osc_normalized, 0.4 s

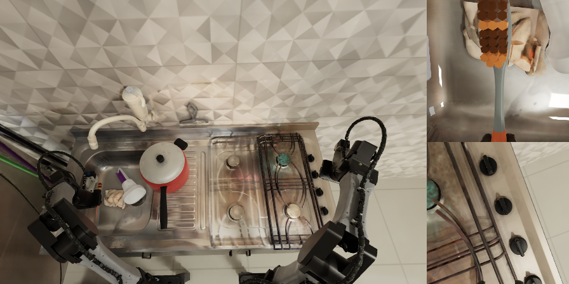R 361 -439 311, 38 -14 -92, -35 -94 0, 21. L 315 482 147, 8 -2 -100, 10 -99 3, 12. Camera 73 -30 1094, 48 1 -88, -2 -100 -3

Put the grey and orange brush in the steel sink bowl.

[0.000, 0.000, 0.000, 0.000, 0.000, 0.000, 0.53, 0.073, 0.128, -0.584, -0.001, -0.009, -0.029, 1.00]
